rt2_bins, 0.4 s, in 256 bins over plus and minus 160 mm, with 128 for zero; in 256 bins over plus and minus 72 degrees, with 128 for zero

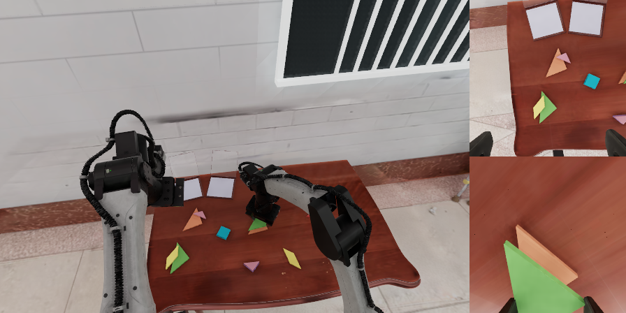R 351 -5 42, -1 0 -100, -50 -86 0, 52. L 277 277 308, 46 1 -89, 2 -100 0, 94. Camera -93 75 824, 70 1 -71, -1 -100 -2

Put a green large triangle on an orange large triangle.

0 128 128 121 128 128 128 123 128 128 128 128 128 128 0
